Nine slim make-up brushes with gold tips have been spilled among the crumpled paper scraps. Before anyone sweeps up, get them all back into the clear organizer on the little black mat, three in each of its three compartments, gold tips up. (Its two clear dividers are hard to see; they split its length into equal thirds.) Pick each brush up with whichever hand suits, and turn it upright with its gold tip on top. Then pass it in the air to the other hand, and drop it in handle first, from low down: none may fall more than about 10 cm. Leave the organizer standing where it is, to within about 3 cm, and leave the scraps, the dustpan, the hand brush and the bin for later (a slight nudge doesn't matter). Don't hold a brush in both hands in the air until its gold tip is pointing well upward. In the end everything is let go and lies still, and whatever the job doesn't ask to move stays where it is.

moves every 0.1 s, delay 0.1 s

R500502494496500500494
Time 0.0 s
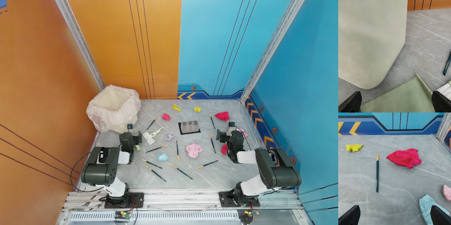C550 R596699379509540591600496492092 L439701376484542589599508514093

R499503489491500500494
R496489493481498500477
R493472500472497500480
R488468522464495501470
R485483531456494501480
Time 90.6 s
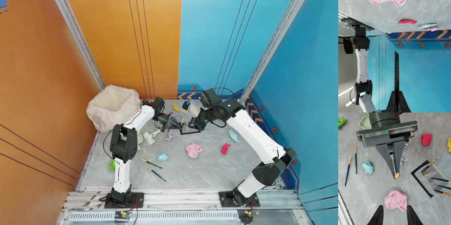C550 R529649354452584527549500587032 L520665360588536469531506595006

R494506505501500501500
R489511510
R482519516
R476527520
R474532521
R475532521
R481524517
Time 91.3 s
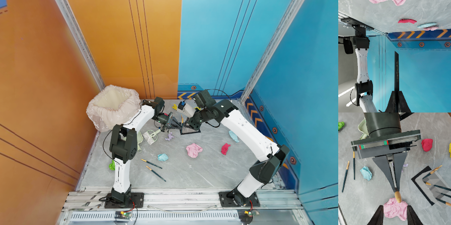C550 R523653357451583528549499587032 L520664360588536469531505595006

R486517513499501499500 L499502501
R491512510 L499502501
R493510508 L500502501
R495508508 L499502501
R495507507 L500502501
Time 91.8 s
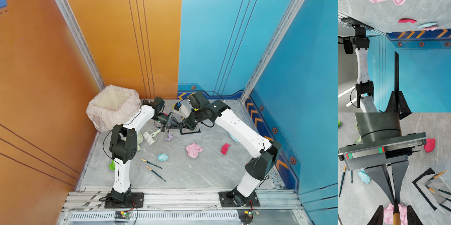C550 R520657359452584527549500587032 L520664360588536469531505595006

R495507507500500500469 L500502501
R495507507500500500469
R496506506500500500487
R496505505500500500495
R497505504500500500495
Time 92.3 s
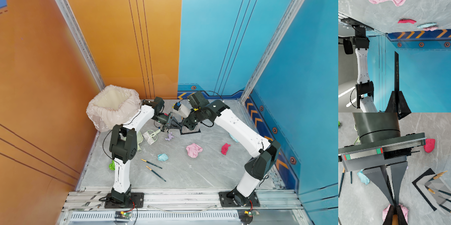C550 R520657360452584527549499587006 L520664360588536469531505595006

R498505504500500500495
R498504503 L501500499500500499519
R499503502 L501500499500501499519
R503498500 L493501500500498500515
R509491494499501499495 L483502503500495501500
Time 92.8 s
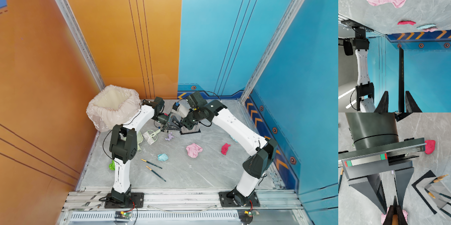C550 R518659362452583527549499587006 L520664360587537469531505595023

R519477500499504499495 L461508496501490510500
R527466507500506499495 L441512488502486520500
R536461522503510499495 L429519474504485534500
R546465535504513498495 L427527462504487544500
R544479537502513497495 L433535457506493550500
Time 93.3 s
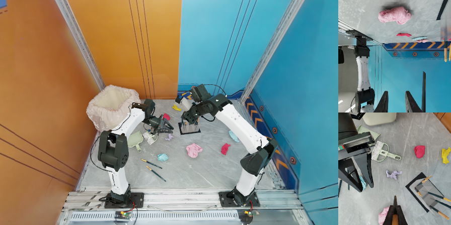C550 R520650366451581532553499585006 L508665356585548479521506598024

R540487538501511497495 L436543455506497554500
R536501537501510497495 L441551459508502555500
R533509537502509498495 L444555461510505555500
R524521523502507498495 L449560468513509551500
R514529514502504499495 L454563476517512548500
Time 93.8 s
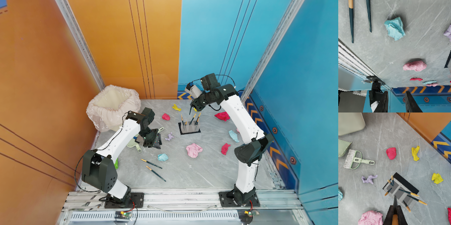C550 R535647387459579545568494573006 L489678335541590487521504598024

R508530503501502499495 L464562487516512538500
R506513497503500500495 L473559497516511530500
R506491496507500502495 L480545505512506519500
R506482494507500502495 L484533507508501512500
R506480493506500502495 L488519510506499507500
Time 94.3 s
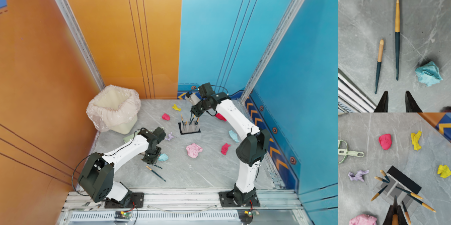C550 R537665390463583541570496571006 L481698324504600493538505593024

R506481493504500501495 L490512508504498506500
R506483492503500501495 L489509506503498506500
R506483492 L488509505502498507500
R506484492 L488509503501498507500
R507484491 L488509503501498507500
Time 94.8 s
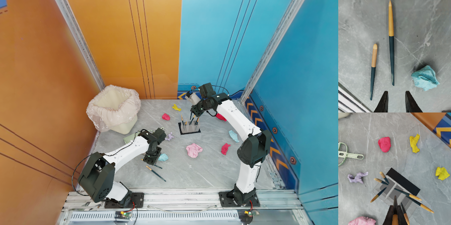C550 R537664390462582543570495571006 L481700326504600497537501593024

R506485491 L489507502501498506500
R504490493 L492504501501499504500
R502498496 L496502501
R502506498
R501507498
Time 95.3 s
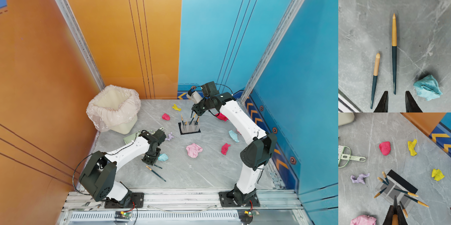C550 R538658389461579547570493571006 L479702326498600498536502593024

R501506499
R501505500
R500505501
R500504501
R500504501
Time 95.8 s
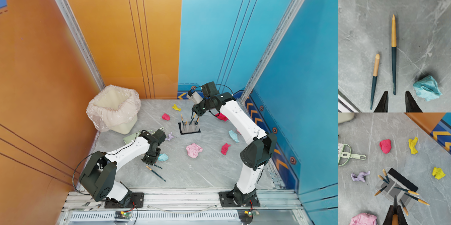C550 R539659388461580546570493571006 L479702327498600499536502593024

R499504501
R499503501
R499502501
R499502501
R499502501
R499502501
R499501501
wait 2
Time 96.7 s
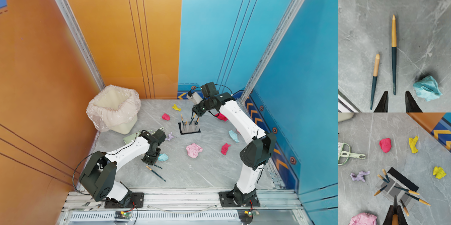C550 R539660388462581545570494571006 L479702327498600498536502593024

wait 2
R499502501 L503507499
R499505502501500501495 L506514499501500499500
R499511503 L506521499
R499513504 L506523500
R499512505 L506520502
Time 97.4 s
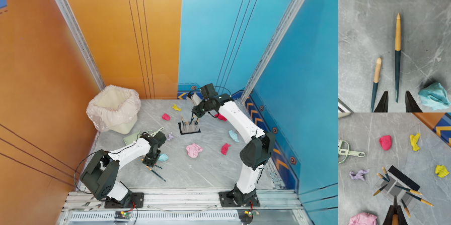C550 R539664388463582543570494571006 L478707325497600497536504593024

R498510505504500502495 L506516503
R498511505504500502495 L506511504502500498500
R498509505504500502495 L506508503
R498505505505500502495 L505506502
R498505505505500502495 L503505500
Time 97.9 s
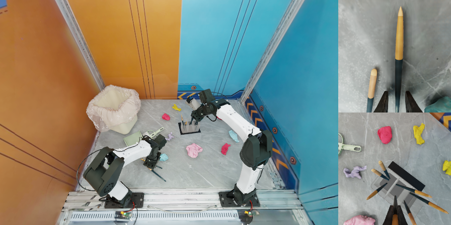C550 R539674388463584541570495571006 L479713325497600498536503593024

R498506504505500502495 L503503500
R498505504504500502495 L503503500
R499503503504500502495 L503503500
R499501503504500502495 L503503500
R499498502504500501495 L503503500
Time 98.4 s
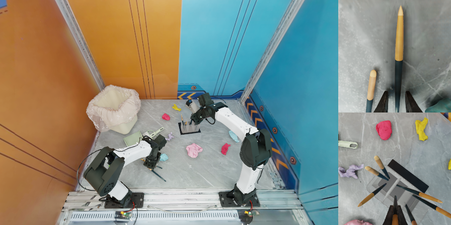C550 R539681388464584541570496571006 L479714325497600498535503593024

R499494503504500501495 L503503500
R499490503504500502519 L502502499500501500476
R499489502503500501519 L501502498499501500476
R502485496502500501515 L500494496498502501492
R505481491501500501500 L499487494497502501495
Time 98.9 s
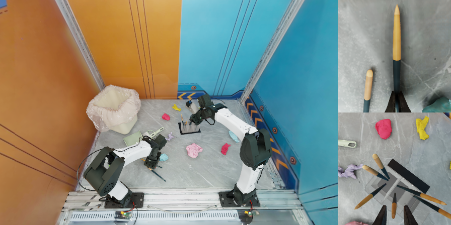C550 R539682388464584541570496571024 L479714326498600499535502594006

R506467477500498501500 L505468499501509496495
R508451463499497501500 L513451507507516490495
R501437450499493502505 L524439518518527482495
R493431442499490503505 L529437522525535478495
R482436437499486503506 L530445523530540478495
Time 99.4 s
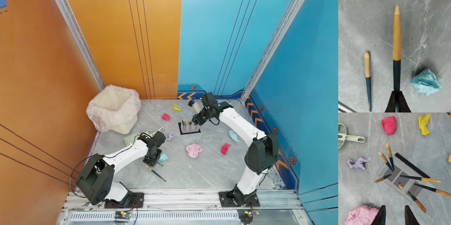C550 R541672379463585538569497573027 L482702327508600506549491587006

R475446432497484502500 L533449527534542479495
R475457438497484501500 L535453530539542481495
R478463445497485501500 L535457530543542483495
R486471459499489501500 L536457531547540486495
R491476470500492502500 L538453533551539486495
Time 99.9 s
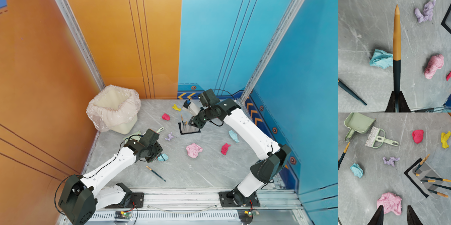C550 R532655361455584531555499583031 L489689333535589529573455552006

R497482480501495502500 L540449535556537488495
R499484486501497502500 L540446536559535488495
R499485489502498502500 L540442536562533490495
R499484490502498502500 L539437535565531490495
R499485491502498502500 L540434535568528491495
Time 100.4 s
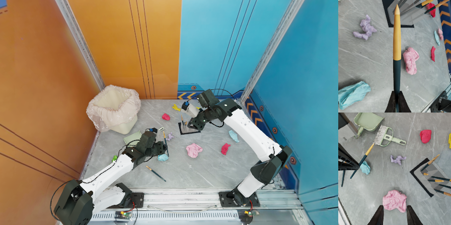C550 R530653356454585526551501586031 L500683342561563549577438484006

R500485492502498502500 L539435533569525492495
R500487493502498502500 L539435532569522492495
R500491494 L539433531569520492495
R499496497 L537435529563517492495
L533437525557514492495
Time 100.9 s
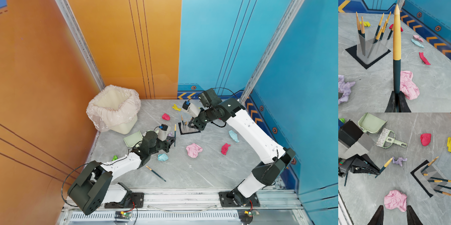C550 R530649354453584527550500587031 L511679352576534555565460435006

L526440519546510492495
L521440517537507491495
L514441511529504490495
L510448507523503491495
L507454504519502492495
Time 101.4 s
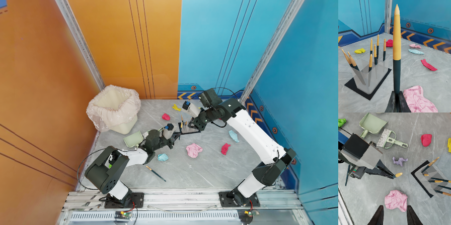C550 R529648354452583527549500587031 L519675358583515554555486418006

L507458504517502492495
L507459504515502492495
L507460504515502492495
L506464503513502493495
L503473501510501494495
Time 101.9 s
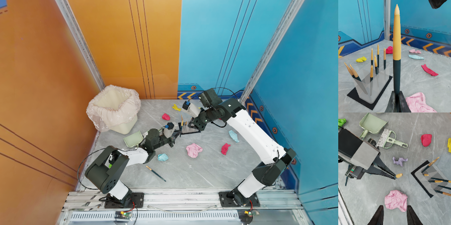C550 R529648354452583527549500587031 L520670360584508554554492416006

L501483499506501496495
L500491499503500498495
L500495500
L500497500
L499498500
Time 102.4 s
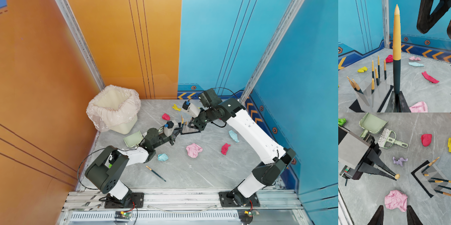C550 R529649354452584527549500587031 L521665360585501553553495415006

hold
hold
hold
hold
hold
hold
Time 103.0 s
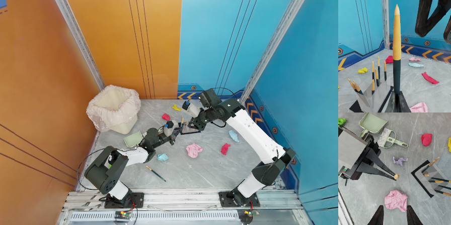C550 R529649354452584527549500587031 L521664360585500553553496415006

L500502501
L500502500
R495503504501501501500 L500502500
R489506509
R481511513
R476516516
R477513516
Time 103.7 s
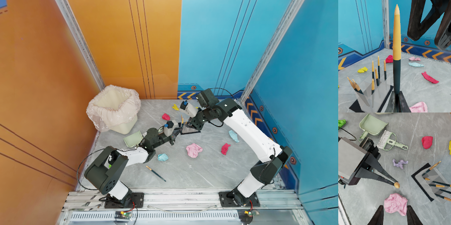C550 R526651356452583526548500588031 L521664360585501553553495415006

R480507515
R487501512502503500500
R491499509502503500500
R496499506501503500500
R500501504
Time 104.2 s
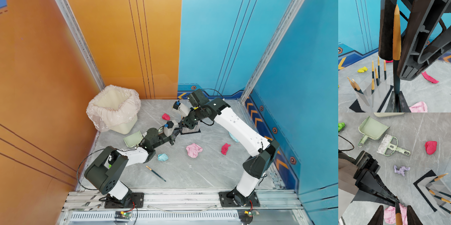C550 R519654359451583525547501588031 L521664360585501553553495415006

R501501504
R501500504
R501500503501502499469
R501500503501502499469
R501501503501502499487
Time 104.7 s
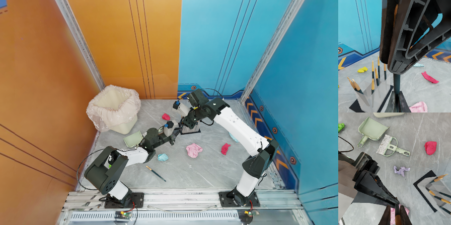C550 R519654360451583526548500588010 L521664360585501553553495415006

R500501501500501500495
R500501501500501500495
R500501501500501500495
L499500500500500500519
L499500500500500500519
R504497500500501499495 L492505495498499500515
R508494499 L486510490495498501500
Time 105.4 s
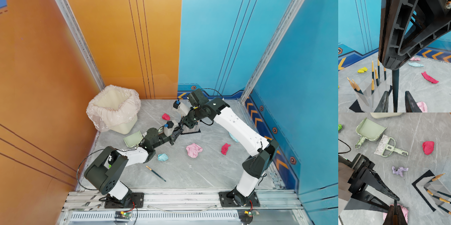C550 R519654360452583528550500587006 L521664359585501553553496415023

R517487508500503499495 L474520478479495502500
R525481518500505499495 L463532468463492503500
R533481532501508499495 L459536462448488503500
R537485539502510499495 L460542459439485503500
R536493541501510498495 L463551460433482505500
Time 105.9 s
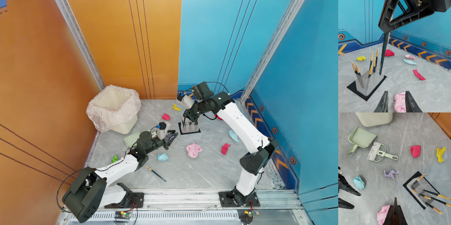C550 R524647369453581535557497582006 L511660349581510557558473423024

R533497543502510497495 L466555459430481506500
R528507544502509497495 L468550460431478507500
R525516543502508497495 L468546458433475508500
R518528530500506496495 L468546457435472511500
R510532521501504497495 L468546455437470513500
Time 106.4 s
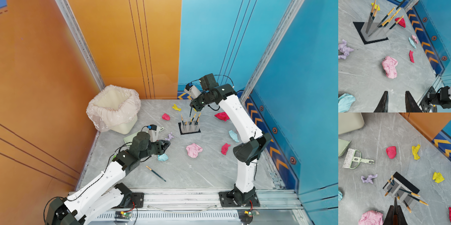C550 R535648388460580544569495572006 L501666336569551552569433473024

R504532510500501497495 L467546455440466516500
R502527504499500497495 L466547455443464519500
R502507502 L466550456447461523500
R501501501502499500495 L466551458452460527500
R502499498 L469556461458459530500
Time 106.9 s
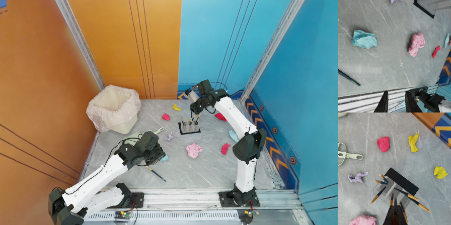C550 R536662392465584542571494570006 L495674324547582531575444535024

R502495497 L470559464464460533500
R502496496 L474559471473466532500
R502496496 L477557477480471529500
R502496496 L479546483487481522500
R502496496 L478539485490489516500
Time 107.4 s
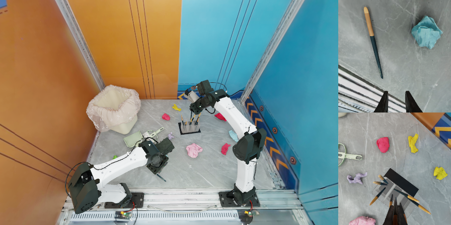C550 R536663392465584542571494570006 L492694314510599505560490579024

R502496496 L478527486493495512500
R502495496 L480520487494497511500
R502494497 L481516487494498510500
R501493498 L480515487493499510500
R501495498 L479516486493499511500
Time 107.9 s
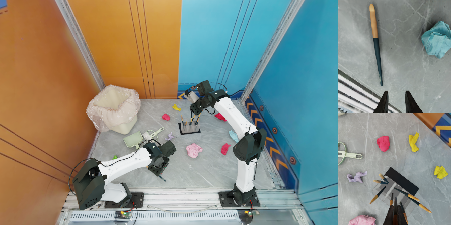C550 R537663392465584542571494571006 L492698314507600505555492583024

R501498499 L478516485492500511500
L480513487493500510500
L485507490495500507500
L492503494497500504500
L495501497498500503500
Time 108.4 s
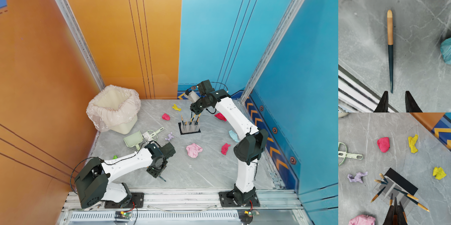C550 R537661391465583543570493571006 L487702311499600499555501583024

L497501499
hold
hold
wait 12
R499503501501500500495 L504506500501500498500
R499506503502500501495 L507513500502501498500
